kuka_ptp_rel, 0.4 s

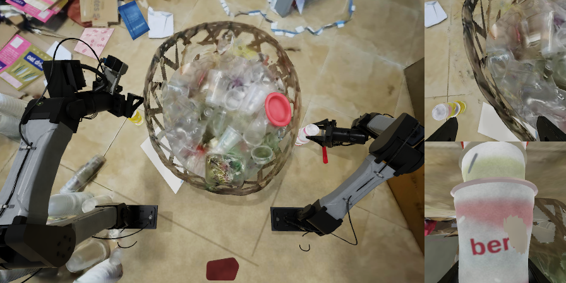R joints -38 147 89 -60 -53 58, 350 -414 125, 28 80 -53, -94 34 2, 56. L joints 3 83 71 -43 24 23, 375 263 401, 56 -38 -74, -49 -87 8, 82. Camera 82 2 964, 25 1 -97, 1 -100 -1

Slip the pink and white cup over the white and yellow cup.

R: PTP_REL {A1 0.04, A2 1.50, A3 0.35, A4 1.19, A5 -0.02, A6 0.06}
R: GRIP(53.7)
L: GRIP(82.5)
